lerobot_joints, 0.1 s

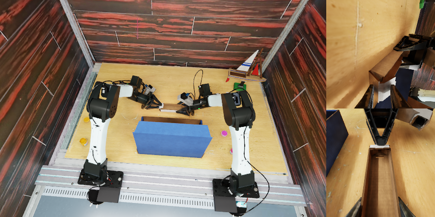R joints 15 135 81 -8 -60 -59, 419 -40 12, -1 89 -45, 100 0 0, 44. L joints -12 132 84 -23 58 -24, 420 73 29, 0 -86 -50, 3 -50 86, 24. Camera -159 16 883, 55 3 -84, 7 -100 1
{"right_j1.pos": 14.8, "right_j2.pos": 134.9, "right_j3.pos": 81.4, "right_j4.pos": -8.4, "right_j5.pos": -60.0, "right_j6.pos": -58.7, "right_grip.pos": 48, "left_j1.pos": -11.8, "left_j2.pos": 131.6, "left_j3.pos": 84.0, "left_j4.pos": -22.8, "left_j5.pos": 57.7, "left_j6.pos": -24.3, "left_grip.pos": 27}

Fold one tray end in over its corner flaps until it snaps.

{"right_j1.pos": 14.8, "right_j2.pos": 134.9, "right_j3.pos": 81.4, "right_j4.pos": -8.4, "right_j5.pos": -60.0, "right_j6.pos": -58.7, "right_grip.pos": 46, "left_j1.pos": -12.4, "left_j2.pos": 131.5, "left_j3.pos": 84.2, "left_j4.pos": -22.5, "left_j5.pos": 57.3, "left_j6.pos": -24.5, "left_grip.pos": 27}
